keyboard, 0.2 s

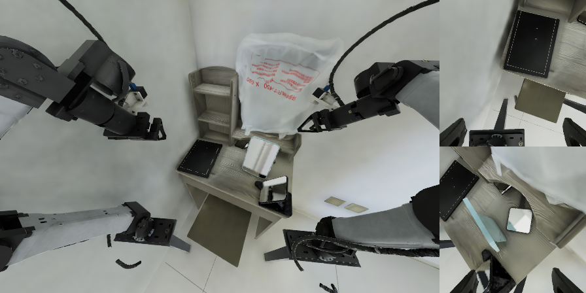R 318 293 368, -42 79 45, 89 25 38, 73. L -227 242 288, 6 87 49, 100 -2 -9, 93. Camera 564, -2 72 70, 100 3 0

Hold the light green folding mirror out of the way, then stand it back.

R> a17 f15 w6 i2 q6 j4 x6
